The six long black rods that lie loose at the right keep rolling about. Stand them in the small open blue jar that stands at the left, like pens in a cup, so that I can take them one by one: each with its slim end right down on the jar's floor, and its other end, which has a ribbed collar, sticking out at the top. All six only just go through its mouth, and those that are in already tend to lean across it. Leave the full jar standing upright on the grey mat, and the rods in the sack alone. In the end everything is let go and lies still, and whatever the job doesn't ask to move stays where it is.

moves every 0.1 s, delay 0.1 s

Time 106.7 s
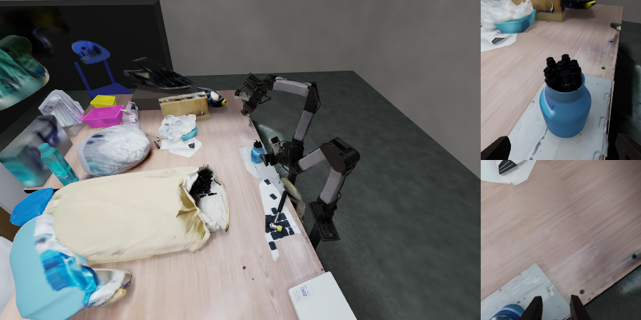C543 R506678546452585520536498593026 L538707488445533577581499558091

L505497497
L503495499
L502496500
L501498501
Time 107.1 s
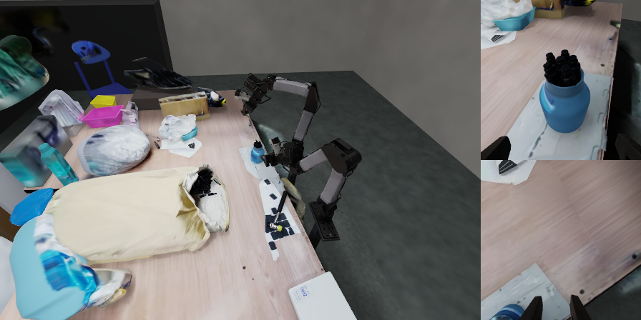C543 R506678546452585520536498593026 L539707487446534577581499558091

hold
hold
hold
hold
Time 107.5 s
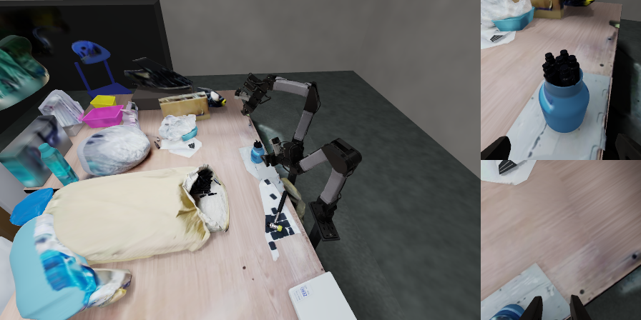C543 R506678546452585520536498593026 L539707487446534577582499558091

hold
hold
hold
hold
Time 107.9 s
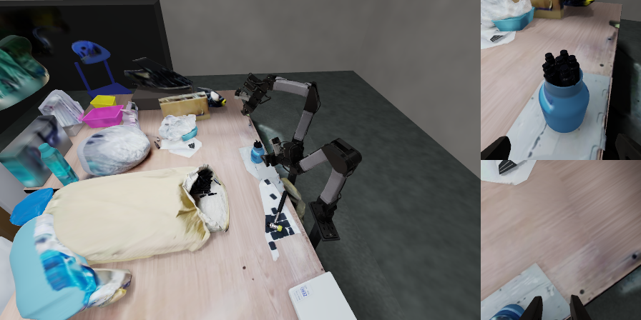C543 R506678546452585520536498593026 L539707487446534577582499558091

hold
hold
hold
hold
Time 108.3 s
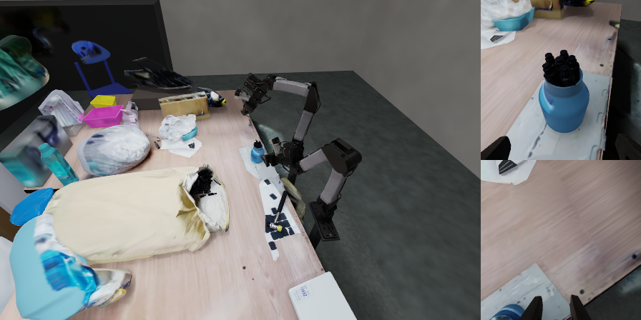C543 R506678546452585520536498593026 L539707487446534577582499558091

done
